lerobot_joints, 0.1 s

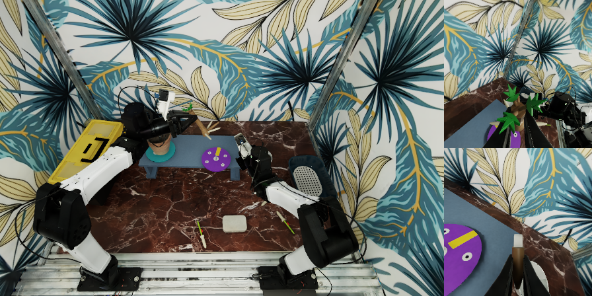R joints 20 87 44 28 8 -22, 441 -167 195, 94 21 -28, 31 -87 40, 15. L joints -19 97 80 18 46 -23, 433 27 364, 41 -91 0, -84 -38 39, 16. Camera -115 -56 882, 62 -2 -78, -1 -100 2
{"right_j1.pos": 19.8, "right_j2.pos": 86.7, "right_j3.pos": 44.1, "right_j4.pos": 27.6, "right_j5.pos": 7.7, "right_j6.pos": -22.4, "right_grip.pos": 17, "left_j1.pos": -19.1, "left_j2.pos": 96.9, "left_j3.pos": 79.9, "left_j4.pos": 17.7, "left_j5.pos": 46.2, "left_j6.pos": -22.6, "left_grip.pos": 17}

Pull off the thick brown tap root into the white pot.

{"right_j1.pos": 15.3, "right_j2.pos": 87.9, "right_j3.pos": 46.0, "right_j4.pos": 22.3, "right_j5.pos": 6.5, "right_j6.pos": -23.0, "right_grip.pos": 0, "left_j1.pos": -22.1, "left_j2.pos": 95.4, "left_j3.pos": 78.4, "left_j4.pos": 12.0, "left_j5.pos": 37.1, "left_j6.pos": -18.7, "left_grip.pos": 0}
